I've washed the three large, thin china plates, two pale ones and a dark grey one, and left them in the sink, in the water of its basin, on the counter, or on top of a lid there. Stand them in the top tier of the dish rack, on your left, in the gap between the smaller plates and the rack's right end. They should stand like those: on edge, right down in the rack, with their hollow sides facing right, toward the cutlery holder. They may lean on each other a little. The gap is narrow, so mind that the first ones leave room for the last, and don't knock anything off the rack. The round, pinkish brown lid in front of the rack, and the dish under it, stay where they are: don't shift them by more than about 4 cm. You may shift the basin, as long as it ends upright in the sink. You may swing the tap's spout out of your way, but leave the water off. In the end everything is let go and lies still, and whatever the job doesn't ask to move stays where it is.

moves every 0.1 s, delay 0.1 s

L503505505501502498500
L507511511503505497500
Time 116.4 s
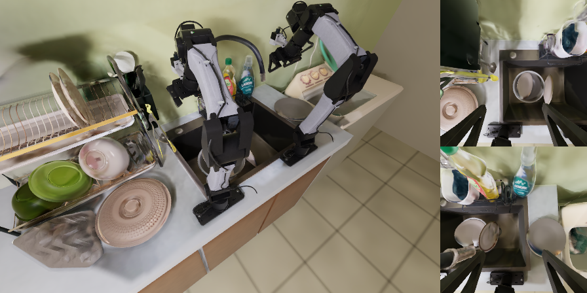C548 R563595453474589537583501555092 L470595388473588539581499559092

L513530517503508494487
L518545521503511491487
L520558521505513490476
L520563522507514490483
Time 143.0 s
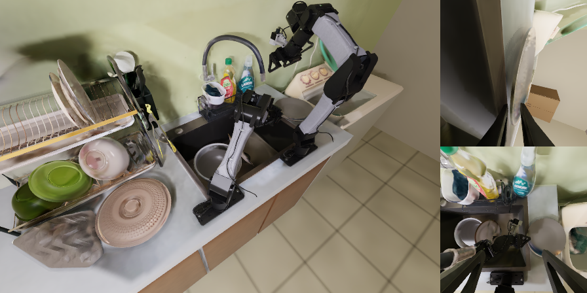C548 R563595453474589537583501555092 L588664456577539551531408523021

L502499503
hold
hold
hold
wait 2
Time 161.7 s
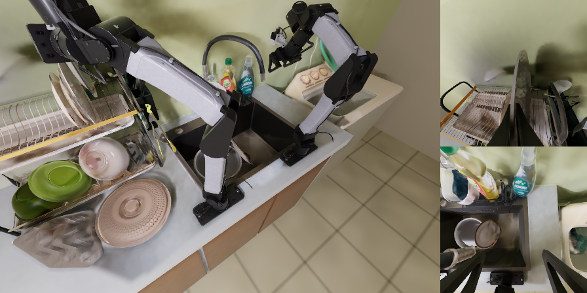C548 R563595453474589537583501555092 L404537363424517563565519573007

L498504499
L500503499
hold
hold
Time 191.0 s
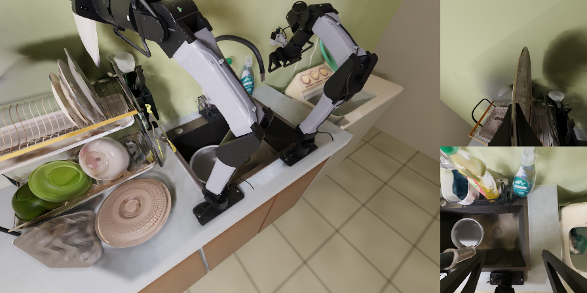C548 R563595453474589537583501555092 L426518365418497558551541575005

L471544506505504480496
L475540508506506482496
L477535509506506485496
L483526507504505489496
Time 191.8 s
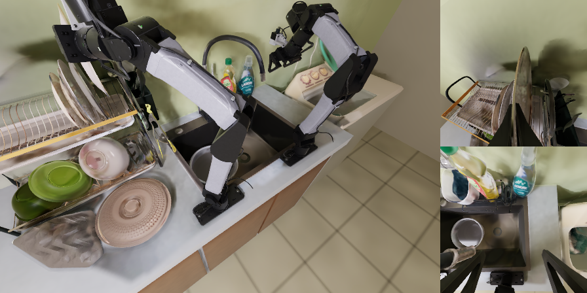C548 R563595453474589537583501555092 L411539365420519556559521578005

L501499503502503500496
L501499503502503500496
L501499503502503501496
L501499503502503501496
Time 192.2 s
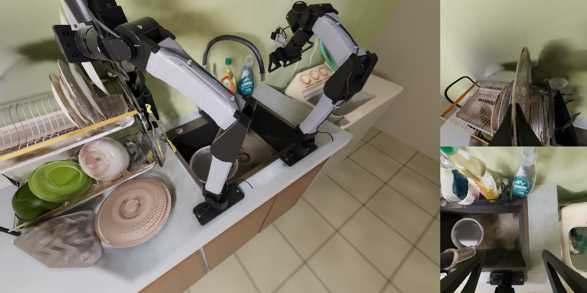C548 R563595453474589537583501555092 L411539365420519557560520577005

L501497502
L502493501501501502496
L502491500501501503496
L502492500
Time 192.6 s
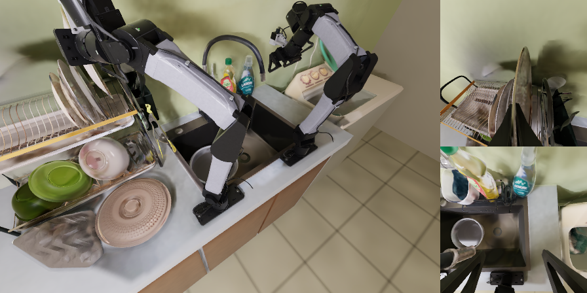C548 R563595453474589537583501555092 L411541366422520559562519576005

L502493500
L502494499
L502495499
L502496499
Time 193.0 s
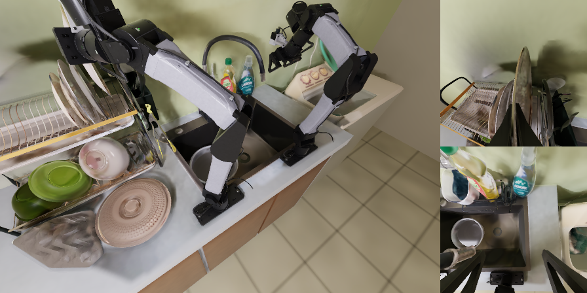C548 R563595453474589537583501555092 L411540366422519560562519576005

L502496499
L501499498
L500503498
L497511497
L496519497
L496527497499499499496
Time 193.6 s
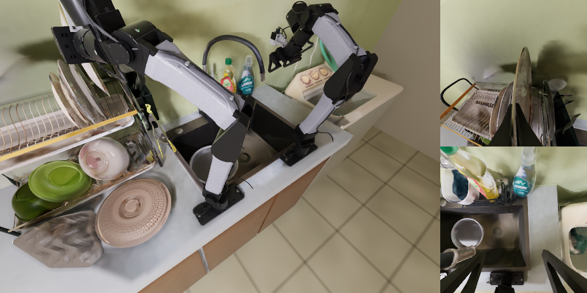C548 R563595453474589537583501555092 L410540366421517559562520576005

L496529497
L498527498
L500524497
L502522498
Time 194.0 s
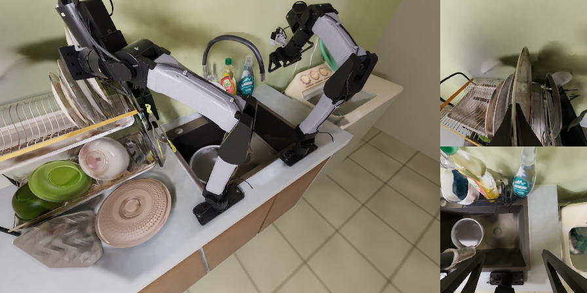C548 R563595453474589537583501555092 L408550365422520559562518576005

L503522498
L504520499
L503520499
L503518500
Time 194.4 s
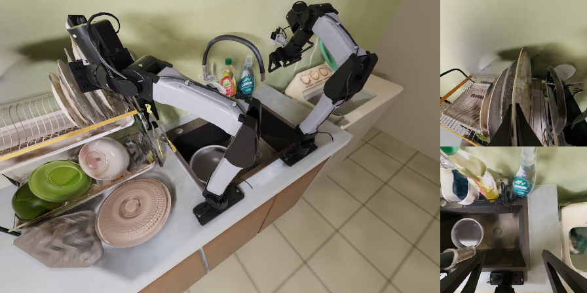C548 R563595453474589537583501555092 L408556365421519559562518577005

L503518500
L504518500
L504519500
L504517500
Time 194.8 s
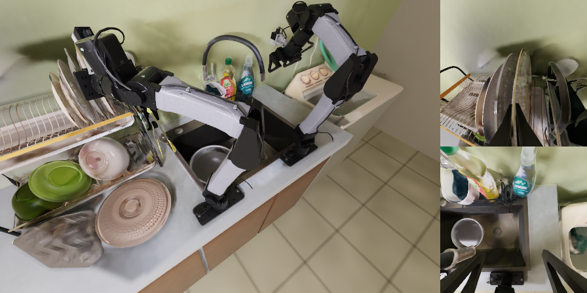C548 R563595453474589537583501555092 L408561365421519559561519577005

L504515501
L504510501
L504507500
L503507500
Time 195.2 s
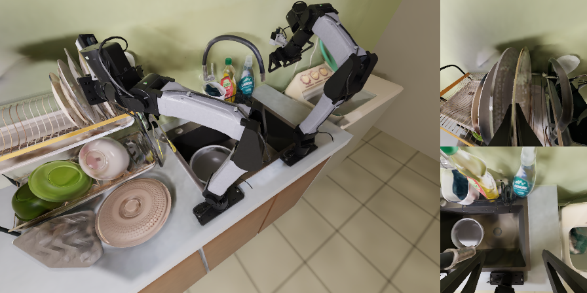C548 R563595453474589537583501555092 L408564365421518559561519577005

L504508500
L504509500
L504509500
L502508499
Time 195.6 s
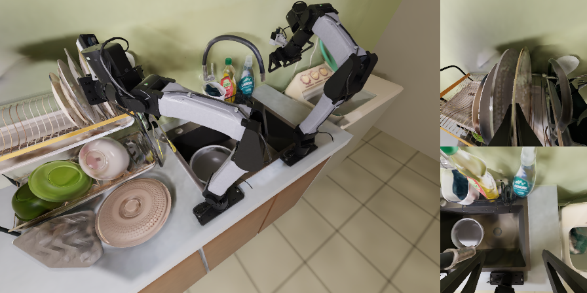C548 R563595453474589537583501555092 L409564365421517559561519577005

L501505499
L500504499
L500504499
L500504500
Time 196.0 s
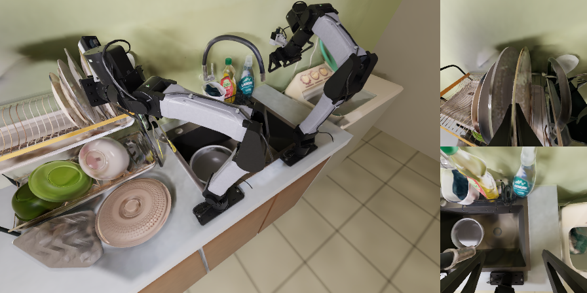C548 R563595453474589537583501555092 L409565365421517559561520577005

L500504500
L500504500
L500504500
L500504500
L500504500
L499504499
L499504499
L499510499498500496518
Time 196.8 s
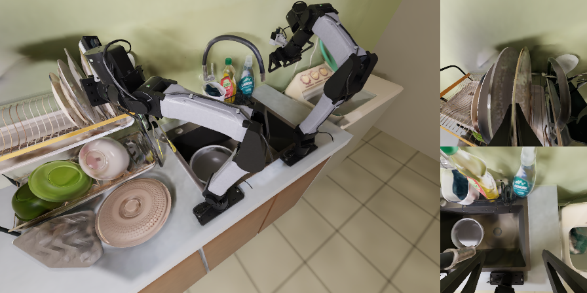C548 R563595453474589537583501555092 L409565365421517559561520577005

L499517499497500494518
L498523499496500492514
L496534500495500488500
L503536497495501486500
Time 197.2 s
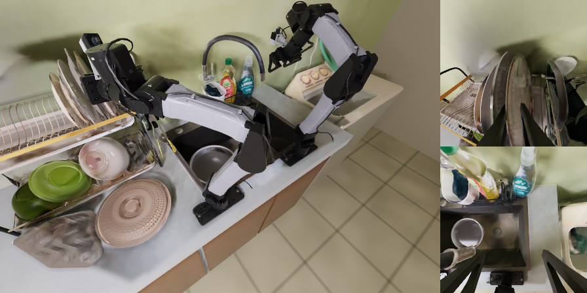C548 R563595453474589537583501555092 L410563364420514559560521577022

L510537494495502485500
L524535485495503484500
L535533479495504484500
L541527476497504486500
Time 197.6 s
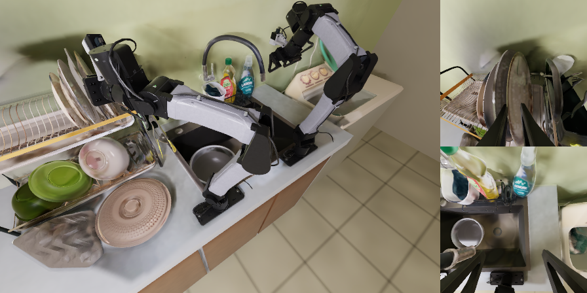C548 R563595453474589537583501555092 L414562361420515558560521577022

L544523478498505487500
L541522481498505487534
L537521483498505487534
L526520488499504488532
